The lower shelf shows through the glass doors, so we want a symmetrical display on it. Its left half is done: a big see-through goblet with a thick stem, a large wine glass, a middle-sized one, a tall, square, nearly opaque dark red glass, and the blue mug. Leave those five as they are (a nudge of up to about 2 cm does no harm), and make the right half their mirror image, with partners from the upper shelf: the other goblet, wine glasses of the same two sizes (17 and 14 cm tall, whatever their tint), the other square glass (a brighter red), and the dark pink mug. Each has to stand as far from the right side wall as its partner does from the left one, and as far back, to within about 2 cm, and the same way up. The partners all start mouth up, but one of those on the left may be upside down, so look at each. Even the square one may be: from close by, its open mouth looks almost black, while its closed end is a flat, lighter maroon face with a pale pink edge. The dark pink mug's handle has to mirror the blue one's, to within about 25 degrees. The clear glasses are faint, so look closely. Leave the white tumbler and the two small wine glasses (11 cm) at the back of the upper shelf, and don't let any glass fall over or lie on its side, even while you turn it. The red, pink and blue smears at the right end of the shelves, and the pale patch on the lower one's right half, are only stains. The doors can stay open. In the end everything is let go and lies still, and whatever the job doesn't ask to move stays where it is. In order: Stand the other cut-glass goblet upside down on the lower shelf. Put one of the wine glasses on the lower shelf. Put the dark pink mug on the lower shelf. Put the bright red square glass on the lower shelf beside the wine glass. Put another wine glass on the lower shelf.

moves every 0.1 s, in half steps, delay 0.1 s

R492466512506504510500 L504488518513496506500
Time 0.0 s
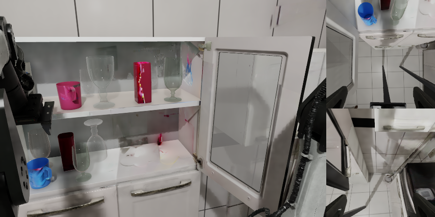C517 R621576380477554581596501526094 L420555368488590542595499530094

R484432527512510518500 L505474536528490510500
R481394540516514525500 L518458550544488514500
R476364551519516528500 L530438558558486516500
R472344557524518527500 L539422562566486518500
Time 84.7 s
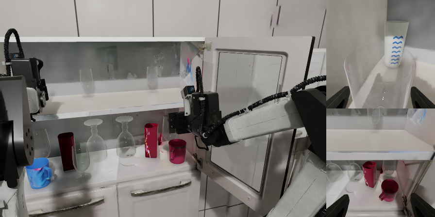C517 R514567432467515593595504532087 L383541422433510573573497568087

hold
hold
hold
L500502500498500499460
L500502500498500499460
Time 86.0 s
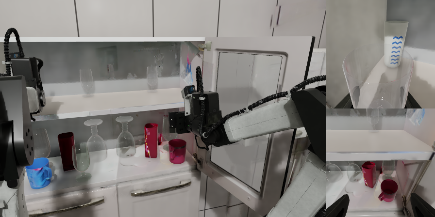C517 R514567432468515593595504532087 L384541422433511573574497568058

L501472498
L502476501504500501490
L501488502506500502490
L499492502506500502490
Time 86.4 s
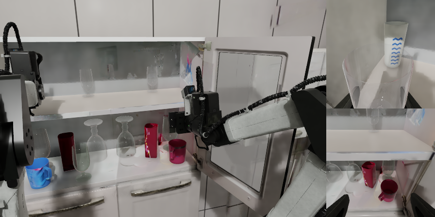C517 R514567432468515593595504532087 L384539422433514573574498568058

L499490502506500502490
L499488502508500502490
L499488502508500502490
L499488502508500502490
L499488502508500502490
L499488502508500502490
L499488502508500502490
L500490500506500502490
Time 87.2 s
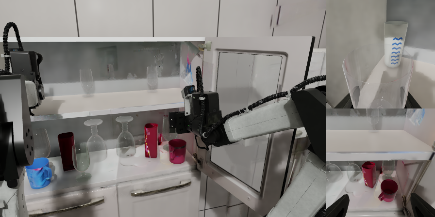C517 R514567432468515593595504532087 L384538422433513573574498568058

L500496500
hold
hold
L500506500
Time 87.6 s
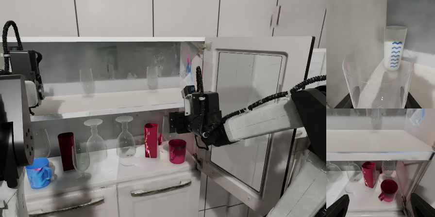C517 R514567432468515593595504532087 L384537422433510573574497568058

L500506500
L500506500
L500506500
L500506500
hold
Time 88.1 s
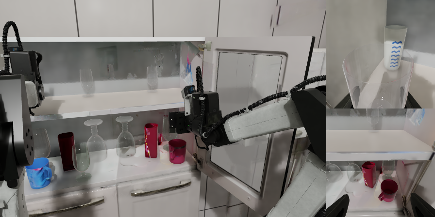C517 R514567432468515593595504532087 L384537422433511573574497568058

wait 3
L525514490494504498490
L551524479488510497490
L582514456488514499490
L610492437492516500490
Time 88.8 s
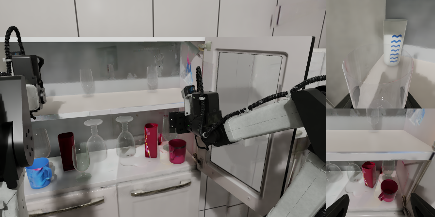C517 R514567432468515593595504532087 L387541420435513575575498566058

L624490426495516503490
L623490421501514504490
L614498429509512506490
L609504440515512506490
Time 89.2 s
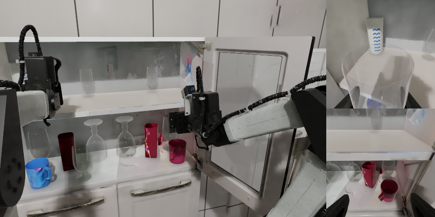C517 R514567432468515593595504532087 L409542411445513582583498556058

L604526460517512507490
L599534471519512505490
L593546486517512505490
L588554495518510503490
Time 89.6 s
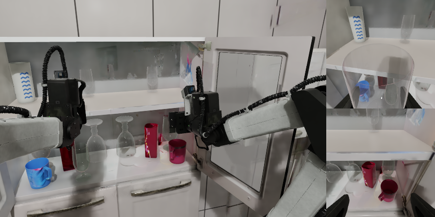C517 R514567432468515593595504532087 L429556407455513588589499545058

L584552504520510501490
L582558512520512501490
L577566523516512500490
L576566527517512498490
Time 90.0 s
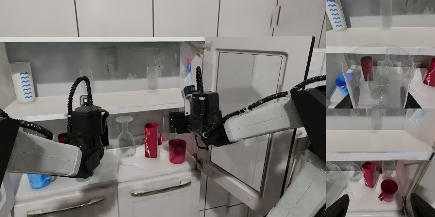C517 R514567432468515593595504532087 L444572409465511593594499535058

L580556542517516498490
L583552552518518496490
L587546571518522496490
L593540587516526496490
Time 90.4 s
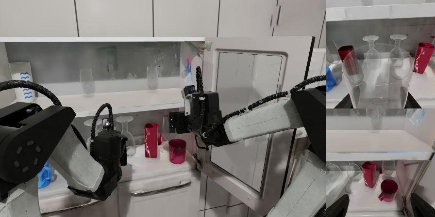C517 R514567432468515593595504532087 L457591416474513596596501527058

L590530605516526496490
L590526611514528495490
L583540614505526495490
L577560614496526499490
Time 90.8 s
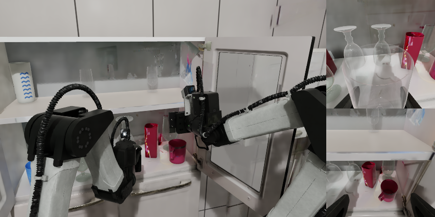C517 R514567432468515593595504532087 L468602433484513598599500516058

L569562612494524500490
L560566607489522501490
L546554589491516502490
L537542572494512500490
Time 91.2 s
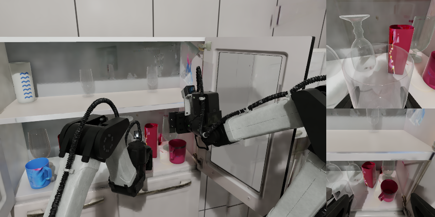C517 R514567432468515593595504532087 L478612450494514599600498507058

L519526545500508500490
L509514527507504498490
L496508514
L491502510502500499490
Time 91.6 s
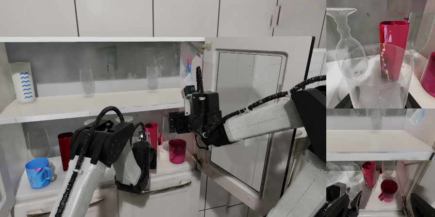C517 R514567432468515593595504532088 L480613455496511599600497504058

L492502508
L492502508
L496502507
L497504505
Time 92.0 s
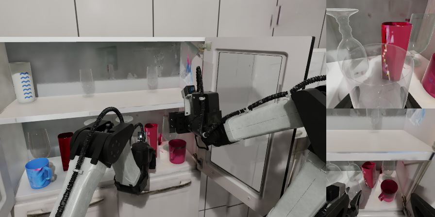C517 R514567432468515593595504532088 L479613455495511599600497505058

L497504505
L498502506
L498502506
L500502506
L501502504
L501502504
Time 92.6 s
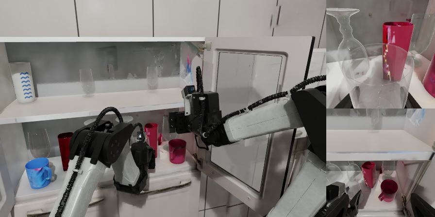C517 R514567432468515593595504532088 L479613455496511599600497505058

L501502502
hold
hold
hold
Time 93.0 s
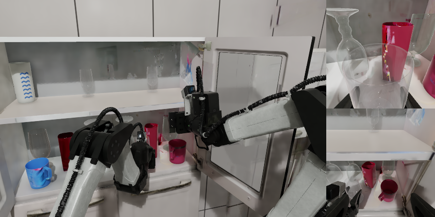C517 R514567432468515593595504532088 L479613456496511599600497504058

hold
L500506500
L500512500
L500512500
L501514498
L499514498
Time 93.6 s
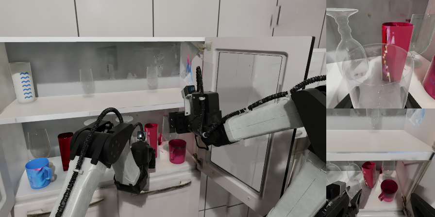C517 R514567432468515593595504532088 L479613456496510599600497504058

L499514496
L499514496498500501531
L499514496498500501531
L499514496498500501526
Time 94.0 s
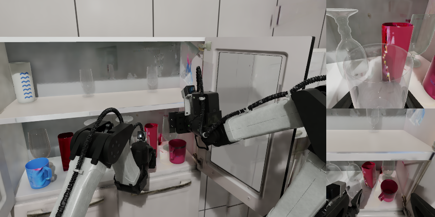C517 R514567432468515593595504532088 L479613456496510599600497504087

L499514496
L499512496
L499508498
L499496473502498501500
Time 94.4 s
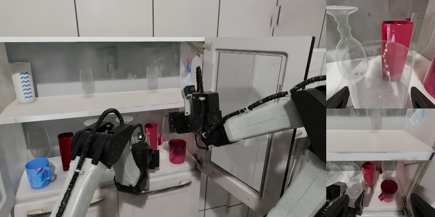C517 R514567432468515593595504532088 L479614456496510599600497504087

L500488448504498499500
L497488420502494499500
L493470409505492497500
L502440401501492496500
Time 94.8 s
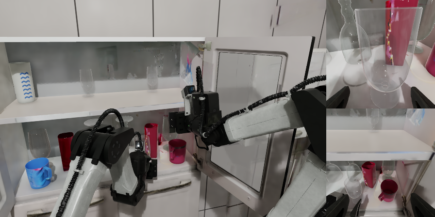C517 R514567432468515593595504532088 L477622447495516599600499505087

L505426396497492495500
L505422406491492495500
L502434416486492498500
L499450434485494502500
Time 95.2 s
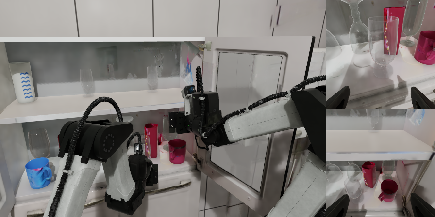C517 R514567432468515593595504532088 L479615431496520598600498505087

L499464444485494502500
L501470471494496500500
L506468493502500501500
L502474499
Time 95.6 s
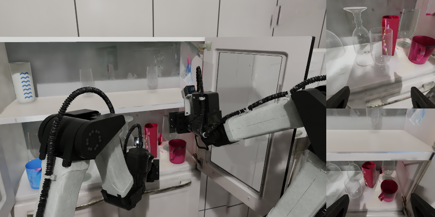C517 R514567432468515593595504532088 L480609426496522597600497505087

L502476499
L502476499
L502476499
L502476499
L502476499
L502478499
L502480499
L502488499
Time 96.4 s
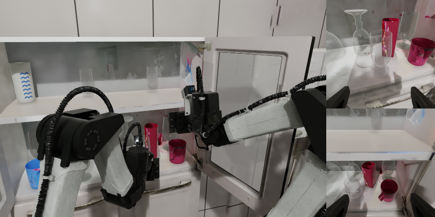C517 R514567432468515593595504532088 L480607426496521598600497505087

hold
hold
hold
hold
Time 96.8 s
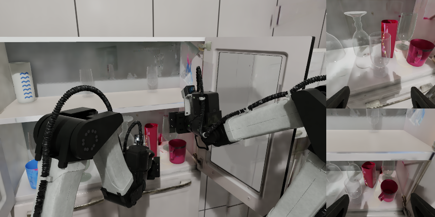C517 R514567432468515593595504532088 L480606425496522598600497504087

hold
hold
hold
hold
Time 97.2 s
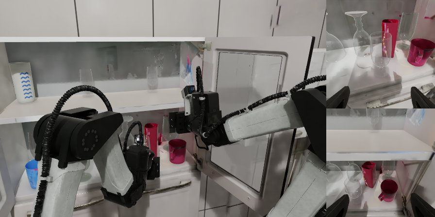C517 R514567432468515593595504532088 L480606425496521598600498505087

hold
hold
hold
hold
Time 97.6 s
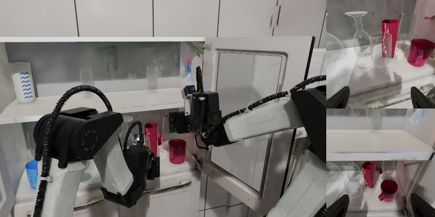C517 R514567432468515593595504532088 L480606425496521598600498505087

hold
hold
hold
hold
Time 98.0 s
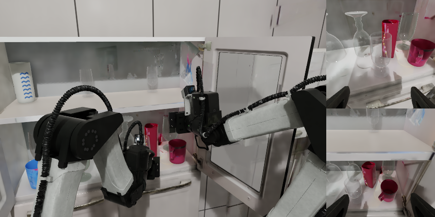C517 R514567432468515593595504532088 L480606425496521598600498505087

hold
hold
hold
hold
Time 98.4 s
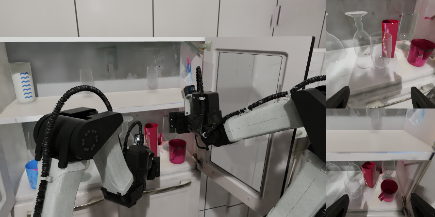C517 R514567432468515593595504532088 L480606425496521598600498505087

done
